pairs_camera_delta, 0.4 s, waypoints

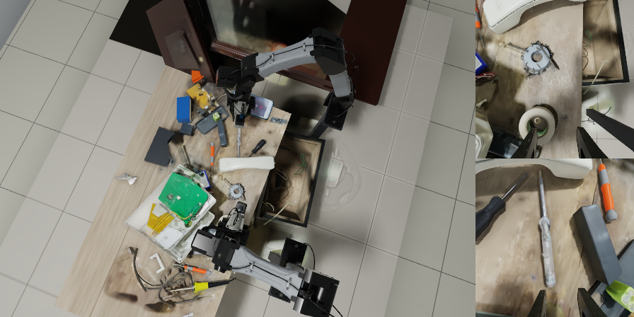R 0 -152 1151, -15 67 72, -99 -12 -10, 30. L -4 215 1024, 17 -30 94, 95 30 -8, 40. Camera 1153, -1 -23 -97

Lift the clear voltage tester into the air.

R: position x=+4 y=+5 z=+5 rotation rx=-1.2 ry=-1.7 rz=-2.3 grip=-1 | L: position x=+0 y=-2 z=+0 rotation rx=+1.0 ry=+0.3 rz=+0.3 grip=+1
